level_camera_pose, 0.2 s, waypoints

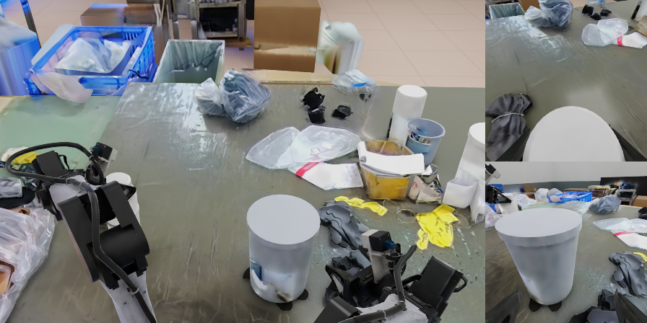R 215 682 583, -55 15 82, 84 1 55, 91. L -302 669 806, 44 43 79, 88 -3 -47, 72. Camera 856, 0 59 80, 100 0 0
R554671396445515582584501555091 L425667451544543579588497453072

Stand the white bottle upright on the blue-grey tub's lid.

R554671396446515583584501555090 L426667451544544578588497453057
